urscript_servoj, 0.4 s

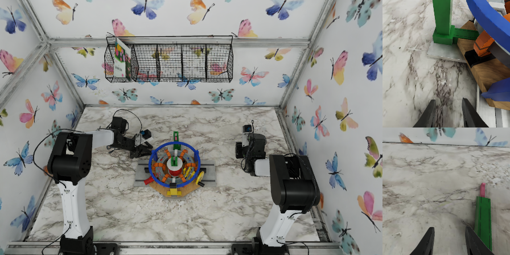R joints -1 104 41 28 -4 -4, 445 -296 63, 83 7 -56, 8 -100 0, 42. L joints -6 126 79 -24 50 65, 428 137 32, 13 -77 -62, -98 -17 0, 35. Camera -122 -60 883, 63 0 -78, 0 -100 0
servoj([-0.0166, 1.8151, 0.7210, 0.4911, -0.0773, -0.0666]) # right
rq_move(142) # right
servoj([-0.1047, 2.2026, 1.3767, -0.4159, 0.8669, 1.1316]) # left
rq_move(161) # left

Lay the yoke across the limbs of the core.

servoj([-0.0542, 1.8135, 0.5469, 0.7207, 0.0436, 0.0022]) # right
rq_move(139) # right
